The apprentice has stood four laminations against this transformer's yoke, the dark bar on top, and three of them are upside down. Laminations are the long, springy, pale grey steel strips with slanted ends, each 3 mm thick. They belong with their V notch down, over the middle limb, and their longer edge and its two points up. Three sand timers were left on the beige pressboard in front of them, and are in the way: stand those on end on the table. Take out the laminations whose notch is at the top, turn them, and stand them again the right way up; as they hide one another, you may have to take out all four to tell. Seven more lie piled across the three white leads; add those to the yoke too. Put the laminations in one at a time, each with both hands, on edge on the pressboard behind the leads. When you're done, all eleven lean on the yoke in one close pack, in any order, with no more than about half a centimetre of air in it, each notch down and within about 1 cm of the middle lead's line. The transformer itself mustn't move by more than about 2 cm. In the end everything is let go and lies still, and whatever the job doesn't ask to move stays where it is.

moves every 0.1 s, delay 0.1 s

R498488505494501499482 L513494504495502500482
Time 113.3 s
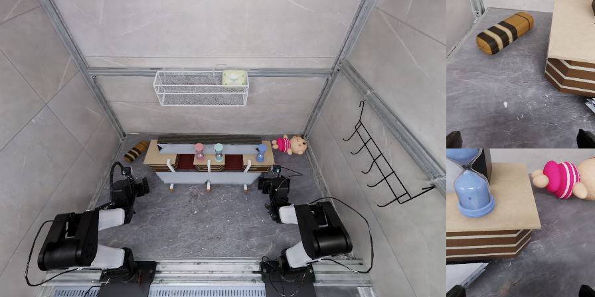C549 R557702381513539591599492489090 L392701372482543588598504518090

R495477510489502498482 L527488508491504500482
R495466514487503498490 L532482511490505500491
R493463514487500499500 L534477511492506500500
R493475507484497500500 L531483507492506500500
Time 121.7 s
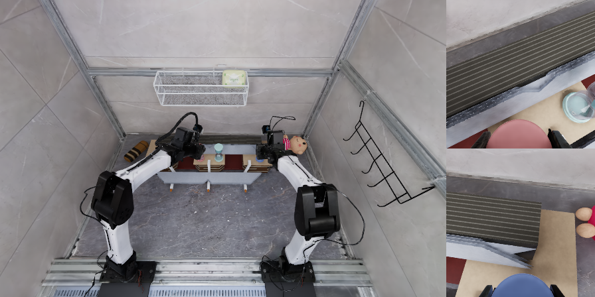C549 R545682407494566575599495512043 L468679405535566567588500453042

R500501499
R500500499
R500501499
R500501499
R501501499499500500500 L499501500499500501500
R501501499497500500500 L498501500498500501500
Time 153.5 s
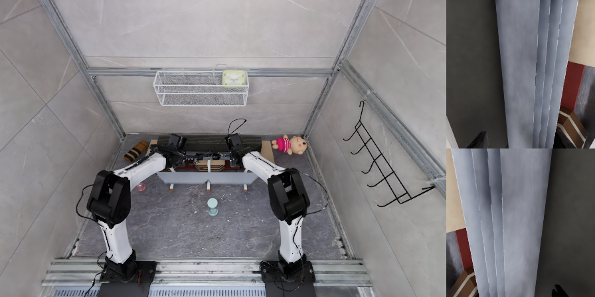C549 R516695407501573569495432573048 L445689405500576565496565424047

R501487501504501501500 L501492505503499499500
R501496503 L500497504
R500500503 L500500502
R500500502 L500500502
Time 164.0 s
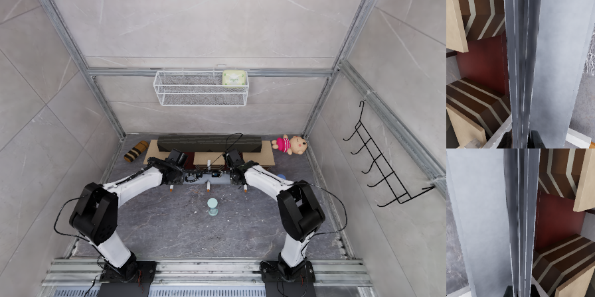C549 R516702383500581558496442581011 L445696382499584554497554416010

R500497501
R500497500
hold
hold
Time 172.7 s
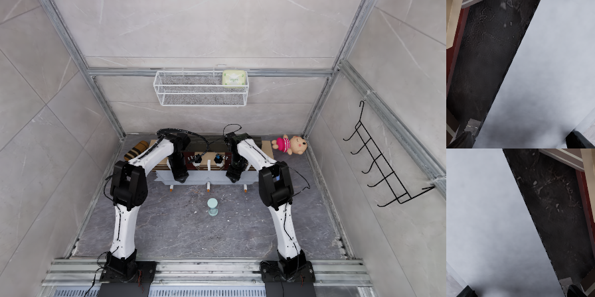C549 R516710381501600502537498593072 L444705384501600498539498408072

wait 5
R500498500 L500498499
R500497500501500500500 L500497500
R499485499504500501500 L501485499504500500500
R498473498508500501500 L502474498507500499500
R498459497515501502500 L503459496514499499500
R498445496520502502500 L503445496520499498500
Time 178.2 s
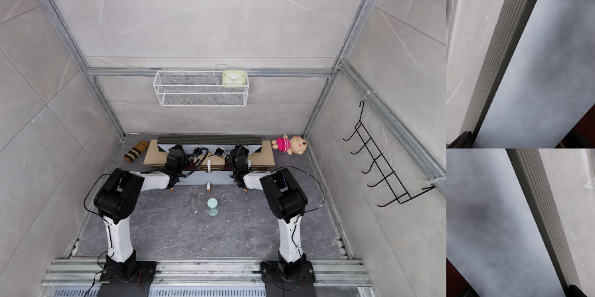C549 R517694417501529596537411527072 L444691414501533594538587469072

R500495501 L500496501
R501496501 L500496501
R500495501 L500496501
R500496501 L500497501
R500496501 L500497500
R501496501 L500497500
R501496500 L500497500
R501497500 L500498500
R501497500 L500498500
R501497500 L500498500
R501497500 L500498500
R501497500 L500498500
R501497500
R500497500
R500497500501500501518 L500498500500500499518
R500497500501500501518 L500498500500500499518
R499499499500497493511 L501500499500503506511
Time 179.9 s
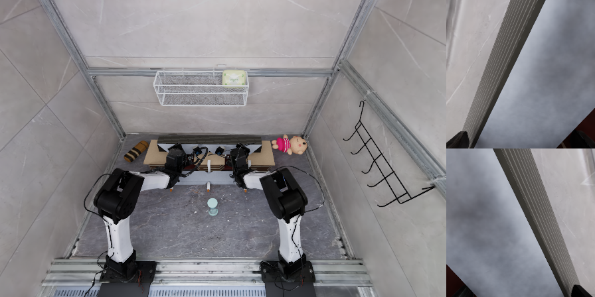C549 R518693418503527596542413524088 L444690414500532595542586471089

R496503497498493484500 L502503498499505514500
R496504494498492481500 L503504495498506516500
R496504491498492481500 L503505492498506516500
R496504487497493484500 L502506488497505513500
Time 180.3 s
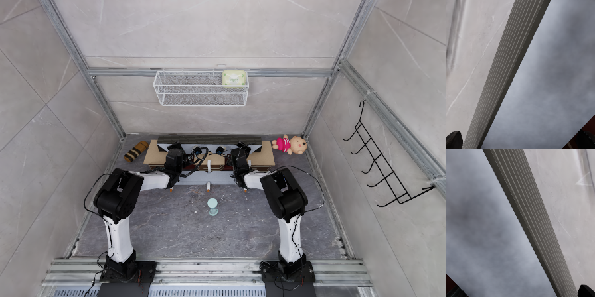C549 R518692418503526596536410524089 L444689415500531595535589471089

R496505483497494486500 L503506485496505511500
R498502479495495486500 L501502480495505511500
R499500476494494485500 L500495478495505511500
R498490469491495488500 L500482470493504509500
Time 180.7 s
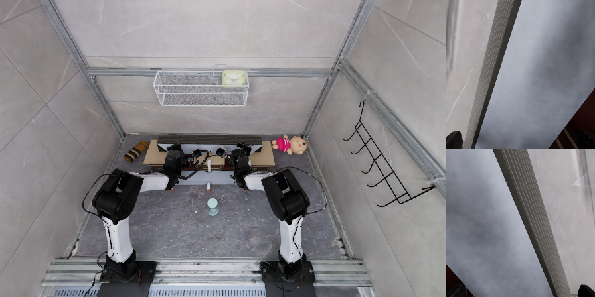C549 R519690415504526597532408523089 L442689412499532595531590470089

R499484462489495490500 L500475464491503506500
R502486456487495491500 L498477457489504505500
R505494452486495492500 L494485453487504505500
R505512461485495490500 L495504462487504506500
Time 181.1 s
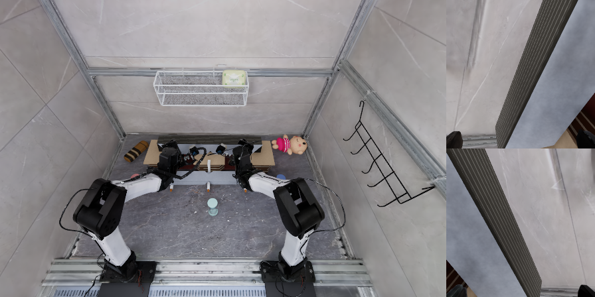C549 R520677408503526597533408523089 L441676405499532595531590470089

R510525460487494487500 L491518461489505509500
R515532458491493484500 L487525458492506512500
R515531458493493483500 L486524459494507513500
R517519461496492482500 L484511462498507514500
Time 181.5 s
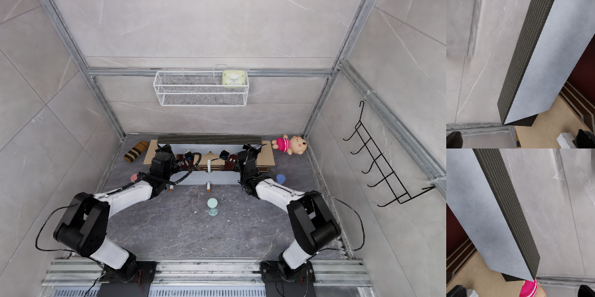C549 R526679395504532595529409529089 L435677392498538593527589464089

R518508463499491482500 L483503465500508514500
R518508465499491483500 L481503466500507513500
R519510463498491482500 L480504465500508514500
R519514463497491481500 L481506464499509515500
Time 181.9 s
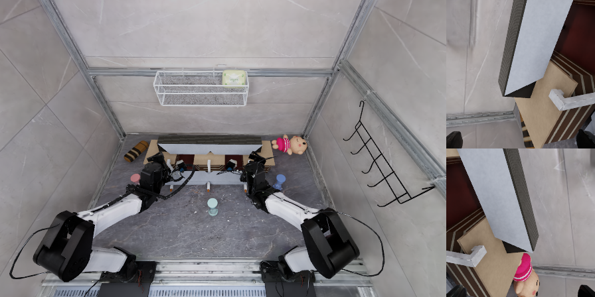C549 R532677386504528596522406527089 L429676383497535594521592466089

R517517465496491481500 L484508466498509515500
R517520464498490481500 L484512465500509514500
R518525463499490481500 L483518463501509514500
R511526470498491483500 L489522470499508513500
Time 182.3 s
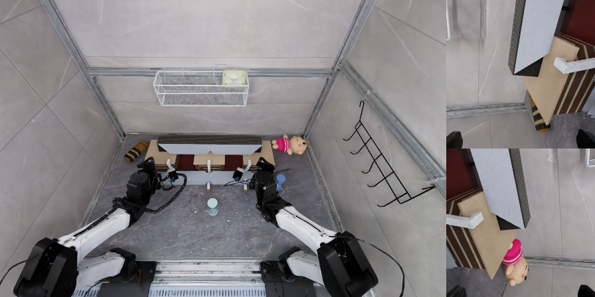C549 R541676374505523597513403522089 L419675372496530595512595471089

R505530479500492488500 L495525479501508509500
R500534486502492492500 L500528486504507505500
R499546489499492493500 L501539490501507505500
R495546494497492492500 L505539495499507506500
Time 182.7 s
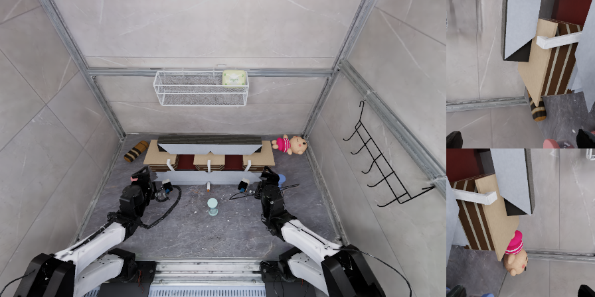C549 R545685369504521598510403520089 L416684366497528596508596472089

R492536498497492493500 L507528501500507506500
R491521498499492493500 L507513500502506505500
R494518497499493492500 L506511499502506505500
R495520496498493490500 L505512498501505506500
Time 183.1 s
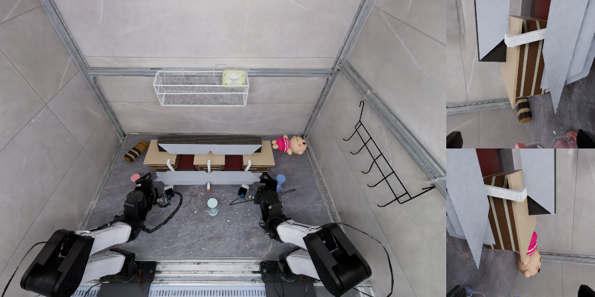C549 R544691370503520598510403520089 L416690367498528596506596473089

R496527495496493488500 L505519497499505507500
R497528493495493488500 L504520496498505507500
R496524493495493488500 L503516496498505506500
R496521493496493489500 L503513496499505506500
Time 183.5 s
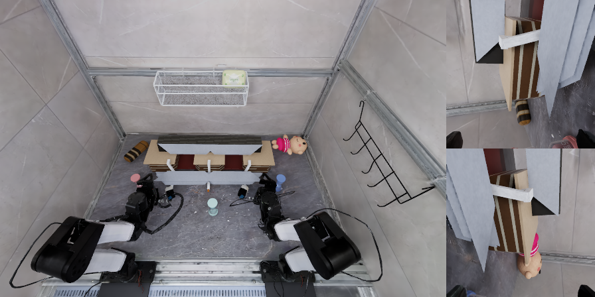C549 R545695371503520598508402520089 L416694367498528596505596472089

R496522493495493488500 L504515495498505506500
R497525493494494488500 L505518494497505507500
R497523492494494488500 L504516494497505507500
R497520492495494489500 L504512494497505506500
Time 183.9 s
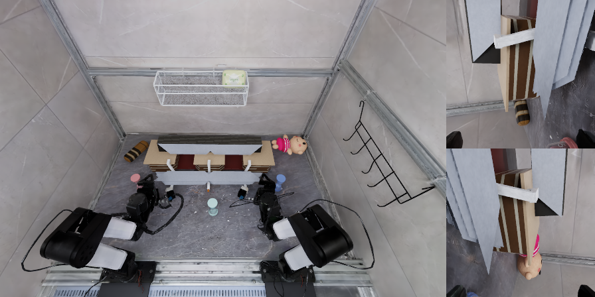C549 R545698371503520598506402520089 L416697368498527596503596473089

R497517491495494490500 L504509494497505506500
R496516491494494490500 L504509493497505505500
R496517491494494490500 L504511493496505505500
R497518491493494490500 L505511493496505505500
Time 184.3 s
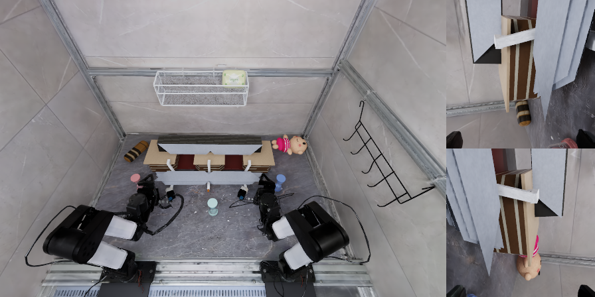C549 R545698371503519598504402519089 L416696368498526597502597474089

R497516492494495491500 L504510494496504505500
R497512495495496493500 L503508496497502504500
R497509497496497495500 L502506498498501502500
R499507498497498497500 L501505498
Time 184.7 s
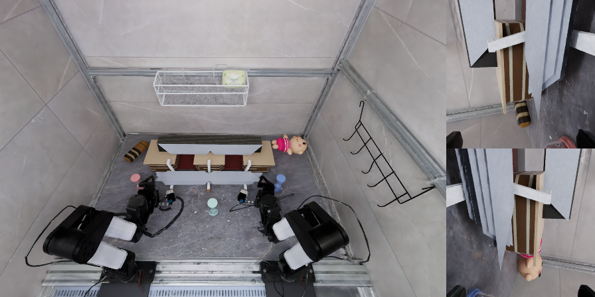C549 R545700370501523597497403523089 L416698367500528596498596472089

R500505498 L500504499
R500503499 L500502499
hold
hold
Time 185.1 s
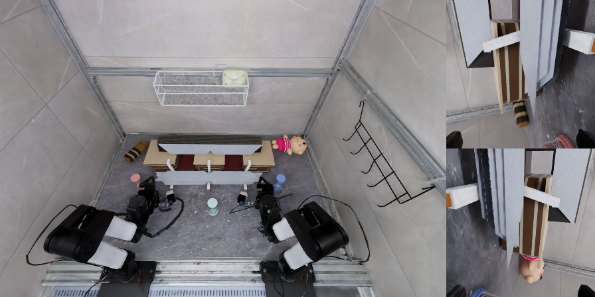C549 R544702369500525597495403524089 L416699366500529596498596471089

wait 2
R500502503503500502492 L500504502502500499492
R501506506505500503492 L500507505504500499492
R501507508505500503484 L499508507505500499484
R501498510507500503484 L498499510507500498484
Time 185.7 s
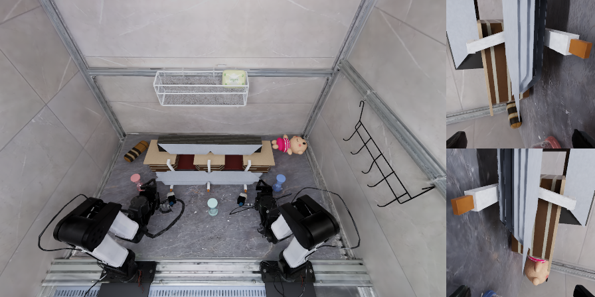C549 R545709369500529596494404529076 L416706366499533594496594467076

R500489513509500504484 L499490512509500498484
R499490514507500503484 L498489514508500498484
R499492516505500502484 L498491516505500499484
R499493518504499501484 L497493517503500499484
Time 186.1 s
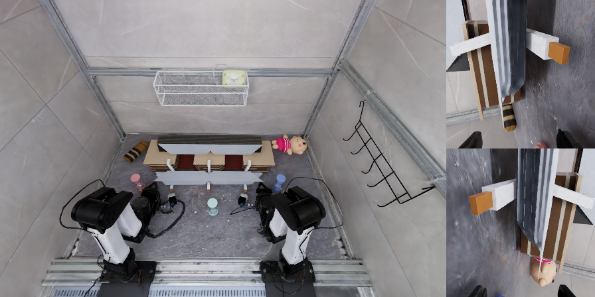C549 R545710371500527596495404527051 L416707368500531595497595469051

R500494519503499500484 L498494518502500500484
R500495518502499500487 L498499517500500500487
R498495516501499500493 L499501515498500501493
R498498514 L498503513
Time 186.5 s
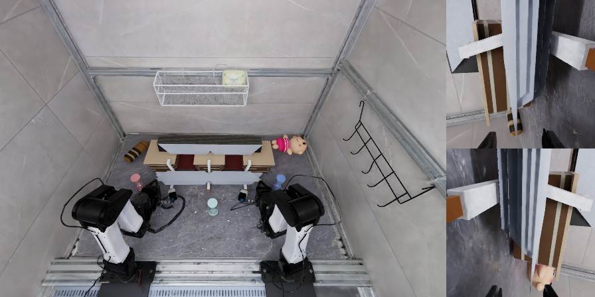C549 R546709376500525597496403525032 L416705373500529596498596471032

R498499512 L498503511
R499499512 L498501511500500500500
R499499513501500500500 L498501512
R500499511 L498500511
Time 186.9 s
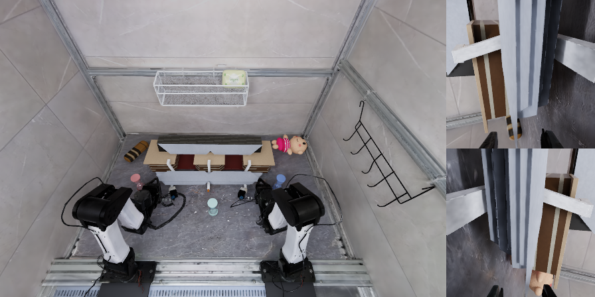C549 R545709379500526597496403526032 L416706376500531595498595469032

R500498508 L498497509
R500497506 L498497506
R499497505 L498498504
R500497505 L497498504
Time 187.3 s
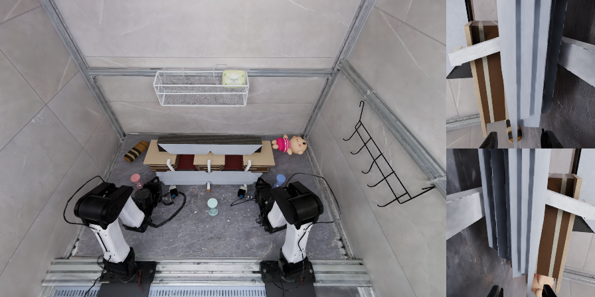C549 R545710380500526597496404526032 L416706377500530595498595470032

R500496505 L497499504
R500497504 L498498503
R500498502 L500499502
hold
